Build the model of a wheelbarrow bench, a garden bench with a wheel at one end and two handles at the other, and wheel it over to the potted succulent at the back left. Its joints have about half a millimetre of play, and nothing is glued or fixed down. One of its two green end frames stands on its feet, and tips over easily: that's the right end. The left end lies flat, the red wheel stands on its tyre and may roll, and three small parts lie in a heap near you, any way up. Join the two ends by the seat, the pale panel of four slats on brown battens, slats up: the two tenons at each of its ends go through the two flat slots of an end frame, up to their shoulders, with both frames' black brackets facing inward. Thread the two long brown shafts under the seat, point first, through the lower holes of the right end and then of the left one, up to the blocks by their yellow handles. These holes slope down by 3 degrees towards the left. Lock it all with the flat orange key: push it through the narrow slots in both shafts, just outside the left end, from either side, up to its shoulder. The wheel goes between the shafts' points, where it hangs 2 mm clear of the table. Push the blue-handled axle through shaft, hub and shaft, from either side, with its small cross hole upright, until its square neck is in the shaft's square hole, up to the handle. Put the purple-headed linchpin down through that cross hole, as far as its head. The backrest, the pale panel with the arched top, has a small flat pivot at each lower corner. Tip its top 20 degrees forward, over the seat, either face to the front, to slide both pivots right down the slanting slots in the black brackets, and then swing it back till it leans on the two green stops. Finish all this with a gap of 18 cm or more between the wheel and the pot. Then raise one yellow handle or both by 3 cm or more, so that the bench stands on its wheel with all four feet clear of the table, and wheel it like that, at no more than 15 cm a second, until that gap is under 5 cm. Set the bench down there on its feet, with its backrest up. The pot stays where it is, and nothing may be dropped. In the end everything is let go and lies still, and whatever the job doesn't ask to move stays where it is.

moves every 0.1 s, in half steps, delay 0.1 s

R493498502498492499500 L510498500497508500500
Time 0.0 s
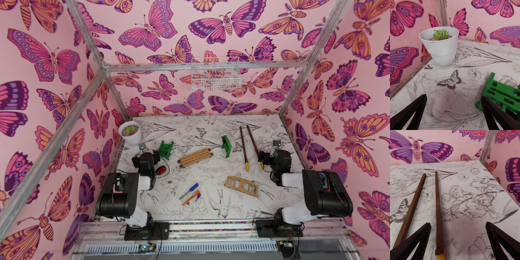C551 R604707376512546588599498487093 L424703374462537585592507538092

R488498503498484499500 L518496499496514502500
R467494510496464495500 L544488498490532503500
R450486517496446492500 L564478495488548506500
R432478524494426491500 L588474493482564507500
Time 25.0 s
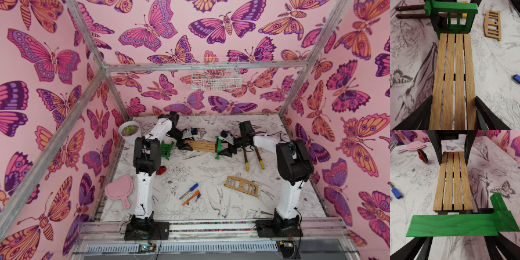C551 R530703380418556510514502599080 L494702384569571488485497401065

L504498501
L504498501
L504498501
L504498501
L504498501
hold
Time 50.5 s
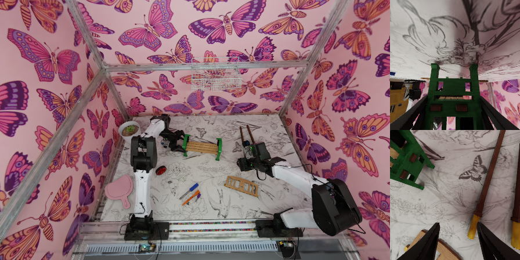C551 R565710358484585550598506521058 L483708388571570489515500599079

R559506474495560486479
R544498485500540490489
R530492493503526492500
R518488499506516495500
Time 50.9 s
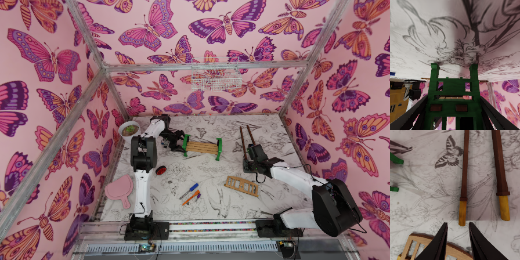C551 R570712355498588547600502501037 L483708388571570489515500599079

R513486502508512496500
R512486504510510497500
R511484506511508496500
R509486504510506497500
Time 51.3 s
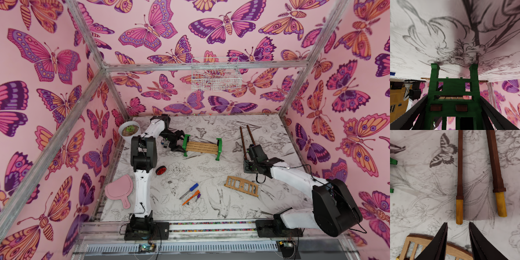C551 R572711355500588548600501497037 L483708388571570489515500599079

R506492502507504498500
R504500501
hold
hold
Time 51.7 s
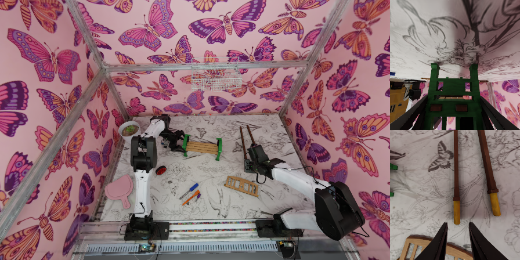C551 R573710355503587550600500495037 L483709388571570489515500599079

R498500503
R498500503
hold
hold
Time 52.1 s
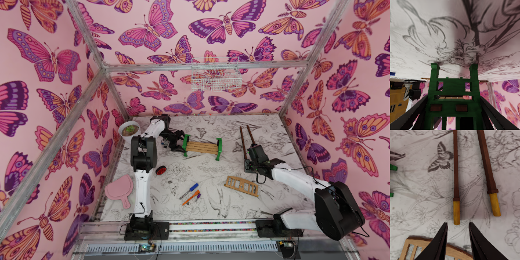C551 R573710355502586551600500495037 L483709388571570489515500599079

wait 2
R502506501 L500502500
R502510504 L502502501
R503520510
R502528514
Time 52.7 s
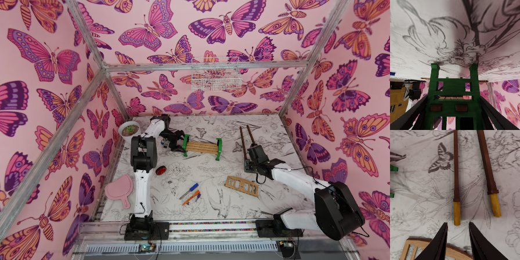C551 R572710356502586551600500495037 L483709388571570489515500599079

R502538517496500499500
R501538518
R502532521498500503500
R501522516
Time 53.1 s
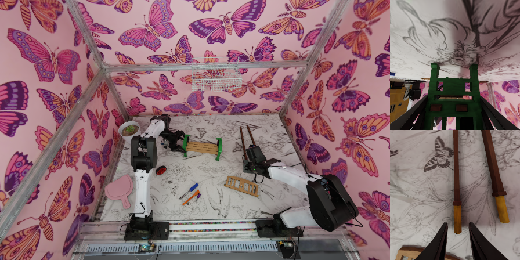C551 R572716358503587549600500494037 L483709388571570489515500599079

R500518513
R499518512
R500522510
R500524510
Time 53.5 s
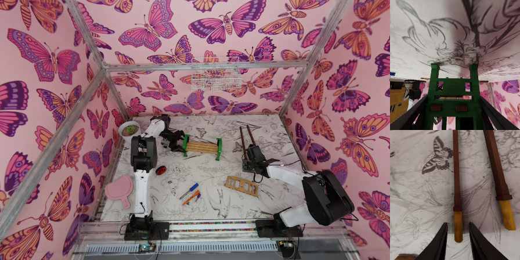C551 R572718360502586550600501494037 L483709388571570489515500599079

R501522508
R501520508
R501514506
R502510504
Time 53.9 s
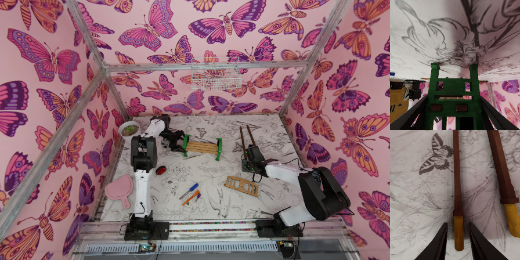C551 R572720361502586550600501494037 L483709388571570489515500599079

R502508501
R503508500
R501510498
R501510498
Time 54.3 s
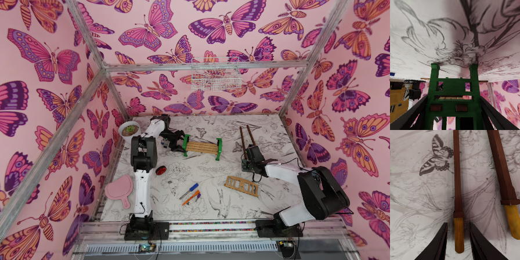C551 R572720361502586551600501494037 L483709388571570489515500599079

R501508498
R501506498
hold
hold
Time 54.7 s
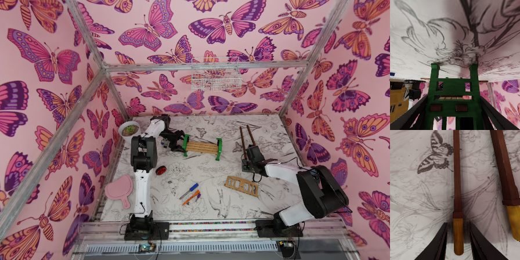C551 R573721361501587549600501495037 L483709388571570489515500599079

hold
hold
R500500500500500500463
R500500500500500500463
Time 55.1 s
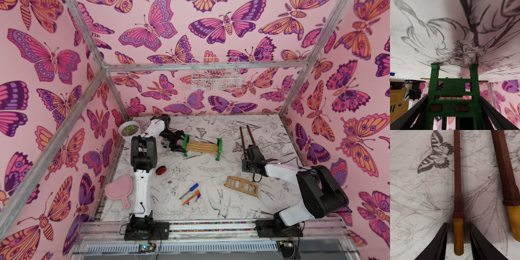C551 R572721361501587549600501495016 L483709388571570489515500599079

R500500500500500500485
R500500500500500500487
R500500500500500500487
R500500500500500500486
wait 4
R500492500
R500484500
R510468493500496500490
R519452484500490500490
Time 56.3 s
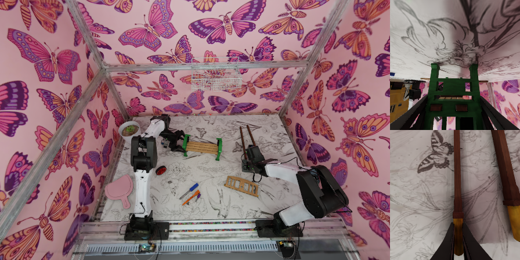C551 R573721361501587549600501496014 L483709388571570489515500599079

R544444461500474500490
R564446445501458498490
R582464427498438496490
R587482418495424494490
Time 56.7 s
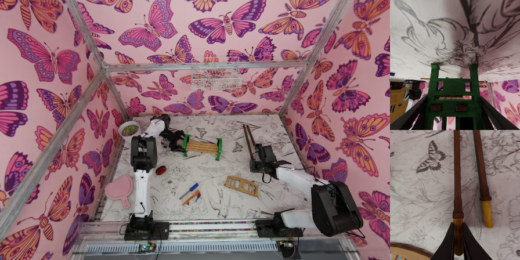C551 R585712355496586551600501505014 L483709388571570489515500599079

R577490428494412495490
R562490437495402496490
R545484456497396500490
R538472479503394502490
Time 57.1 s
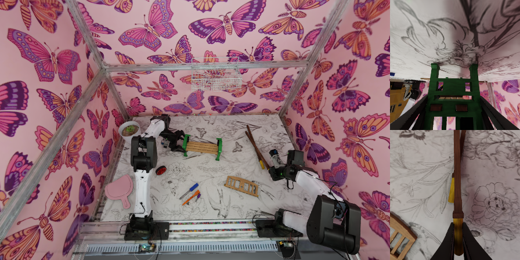C551 R604713345485589543593499536014 L483709388571570489515500599079

R528468499506396505490
R522470504505398506490
R508472513504402508490
R500470517501406508490
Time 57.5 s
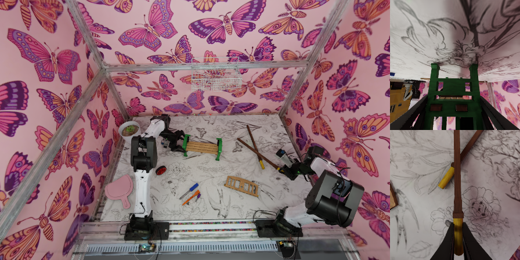C551 R615710349470590533569497572014 L483709388571570489515500599079

R483472522500414510490
R473474522497420510490
R462482521496434512490
R456486519493444512490
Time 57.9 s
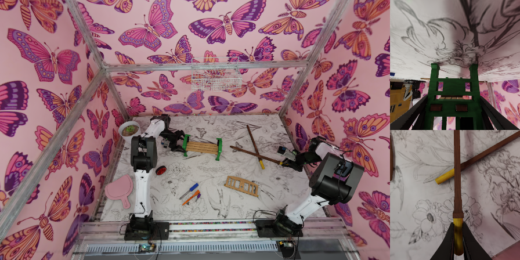C551 R617708358461590521536494593014 L483709388571570489515500599079

R458490513490458513490
R460492513490468513490
R465492504490478510490
R468492496490484510490
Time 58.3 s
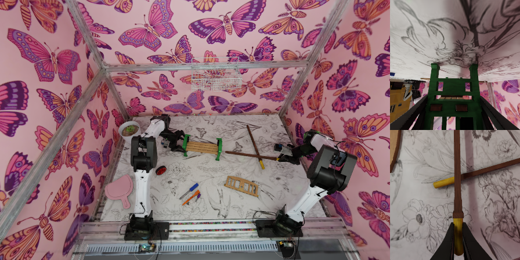C551 R615709364458590514518493598014 L483709388571570489515500599079

R474490488490490510490
R476488485488494509490
R479490482488496509490
R479490482488496509490
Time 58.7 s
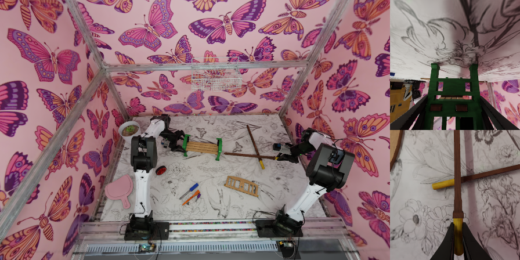C551 R614709365457589513515493599014 L483709388571570489515500599079

R479490482488496509490
R479490482488498509490
R480492483488498509490
R484494485491500508490
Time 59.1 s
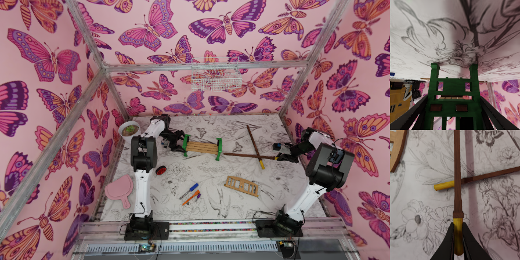C551 R613709364456589510514496599014 L483709388571570489515500599079

R488496489495500506490
R492496494
R494498498
R497498500
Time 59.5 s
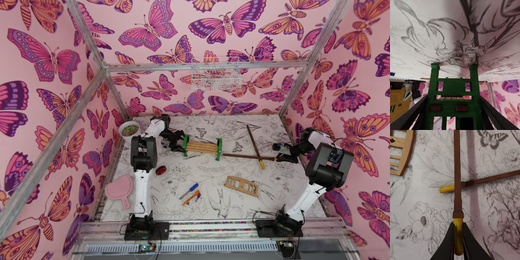C551 R612708362454588507514499599014 L483709388571570489515500599079

hold
hold
hold
hold
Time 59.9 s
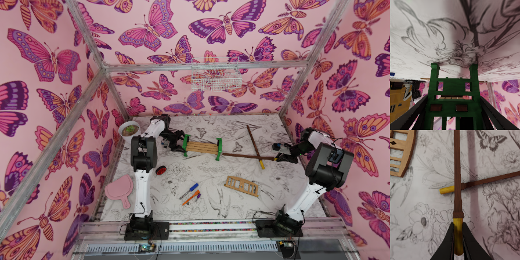C551 R611708362453588508514499599015 L483709388571570489515500599079

hold
R498500499
R497500500498502499490
R493502500
R490500500495502496490
R486500499495502496490
R487500500495504496490
R494500498495504496490
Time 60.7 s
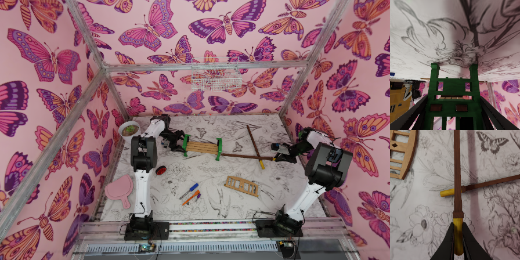C551 R609708362453588506513500599015 L483709388571570489515500599079

R498498499496504495490
R501498498498504496490
R500496497498504496490
R500496497498504496490
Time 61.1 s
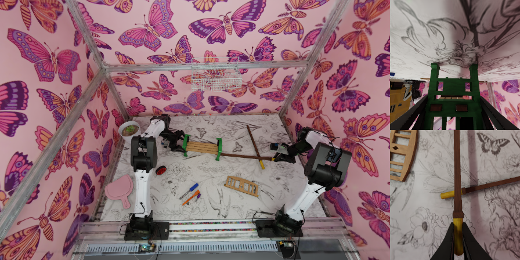C551 R608708362452588505513501599015 L483709388571570489515500599079

R498496499499504494490
R496496499499502494490
R494494501499502494490
R495494504502502494490
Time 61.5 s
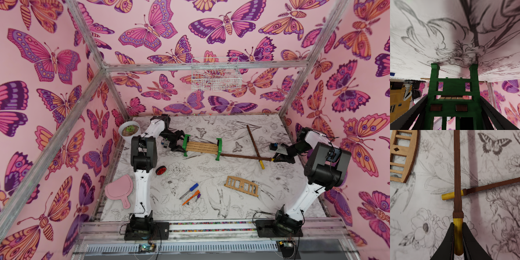C551 R607709362452588504513502599014 L483709388571570489515500599079

R492494504502502494490
R492494504502504494490
R492492504502502494490
R496490505502502494490
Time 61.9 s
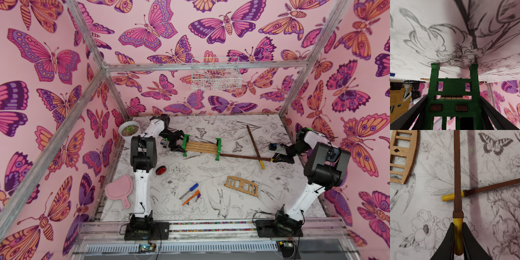C551 R607709362452588504514503599014 L482709388571570490515500599079

R496490505502502494490 L504498498
R496490505502502494490 L504498498
R496490505502502494490
R496492505504502495490 L504498498
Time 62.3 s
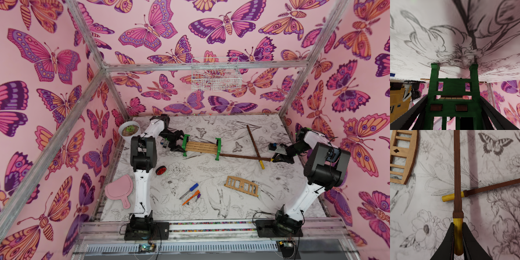C551 R607708362453588504514503599014 L482709388570570490515499599079

R496496505 L504498498
hold
R507500500
R510498500
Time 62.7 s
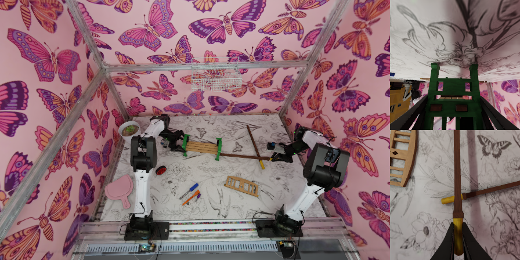C551 R605708363454589505514502599014 L483709388571570490515499599079

R508500499
R506500499
hold
hold
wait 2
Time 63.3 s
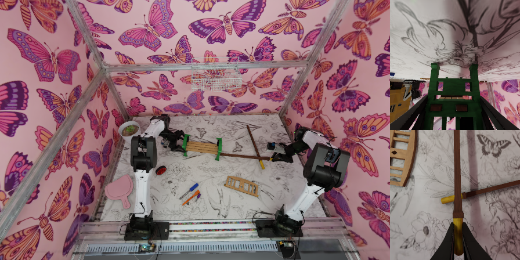C551 R605708362454589505515502599014 L483709388571570490515499599079

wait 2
R498500503
R495500506500502500490
R482502511
R469502514501506498490
R450504517500506500490
R434502521500508500490
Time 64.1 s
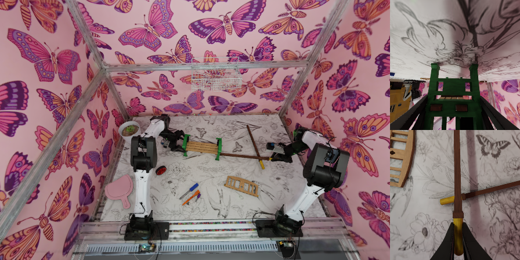C551 R603708363455589506515501599014 L483709388571570490515499599079

R428502523500508500490
R423504522500508500490
R420504523500508500490
R420504523502508501490
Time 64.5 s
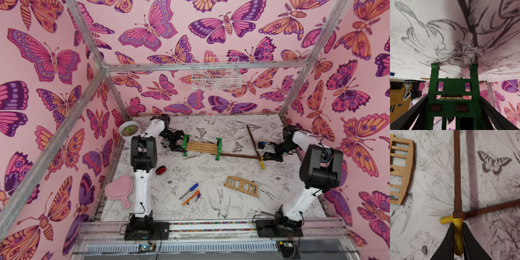C551 R590709365455589506514501599014 L483709388571570490515499599079

R422504524500510503490
R422502524499510502490
R422502524499508502490
R424502521502508501490
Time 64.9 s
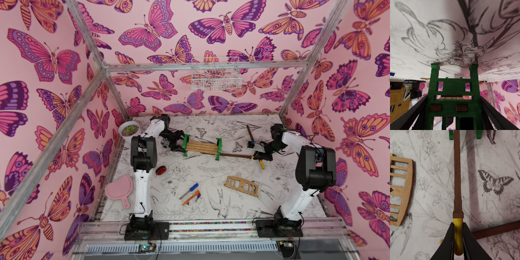C551 R578709367455589506515501599014 L483709388571570490515499599079

R448502519502508501490
R455504516502508501490
R461502516
R465502514
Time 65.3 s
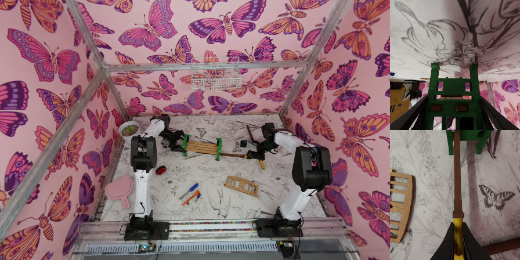C551 R570710368454589506516501599014 L483709388571570490515499599079

R465502514500502500490
R469502514
R471502516
R472502517
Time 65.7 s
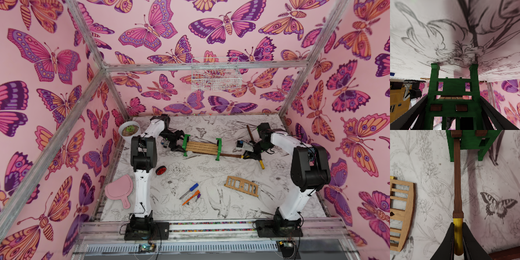C551 R566710368455589505515502599014 L483709388571570490515499599079

R474502518
R473502520
R476502519
R478502519502500501490
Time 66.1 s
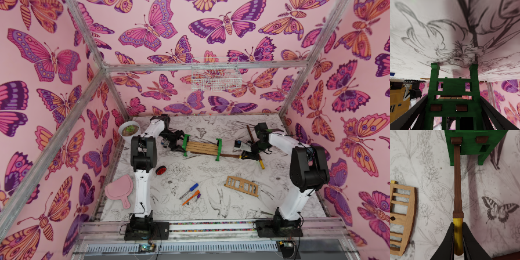C551 R563710368455589505515502599014 L483709388571570490515499599079

R478502519
R481502518
R484504518
R487504518
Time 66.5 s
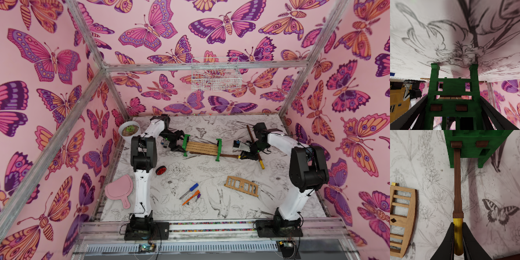C551 R562710368455589505515502599014 L483709388571570490515500599079

R487504518
R487504518
R487504518
R489504514
R493504510
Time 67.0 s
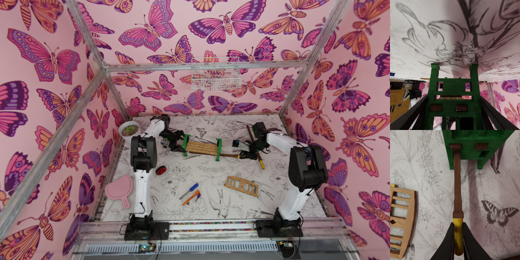C551 R561710369455589505515502599014 L483709388571570490515500599079

R497502508
R498502506
hold
hold
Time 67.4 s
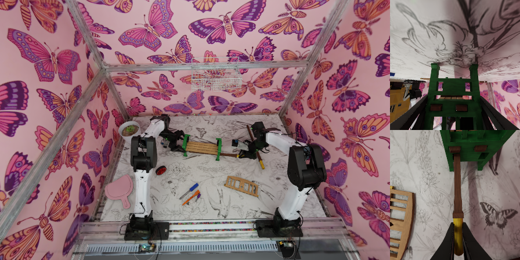C551 R561710370455589505515502599014 L483709388571570490515500599079

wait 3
L502500501
L503500500
L506498502
L509498502
L510498500
L512498501
L512498501
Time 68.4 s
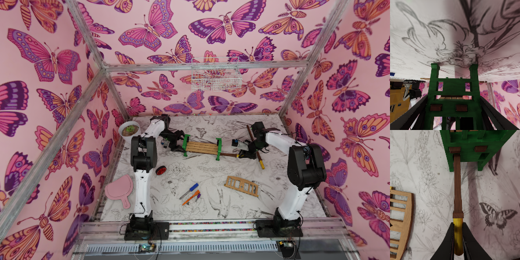C551 R560710370454589505515502599014 L483709388571570489515500599079

L510498503
L509498502
L508498503
L510498503
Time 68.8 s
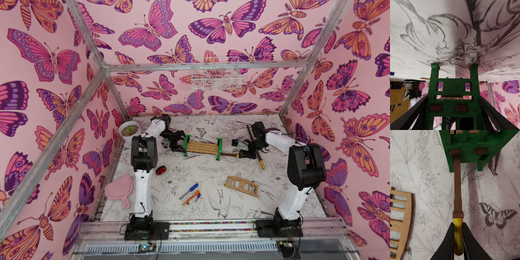C551 R560710370454589505515502599014 L483709388571570489515500599079

L513496502
L516496502
L516496502
L514496501
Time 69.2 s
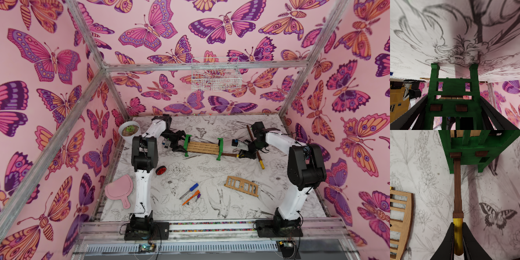C551 R560710370454589505515502599014 L485709388571570489515500599079

L514496501
L514494501
L514494501
L514494501
